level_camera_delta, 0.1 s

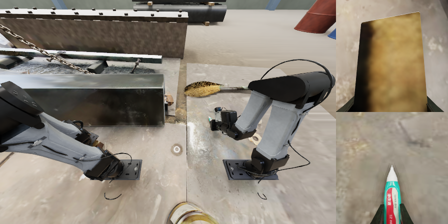R 317 586 344, -5 74 67, 100 -1 9, 20. L -484 562 181, -53 84 13, 28 3 96, 67. Camera 602, 0 80 60, 100 0 0

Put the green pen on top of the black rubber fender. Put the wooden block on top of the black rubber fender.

R479445505505500504480 L492440506505501507458
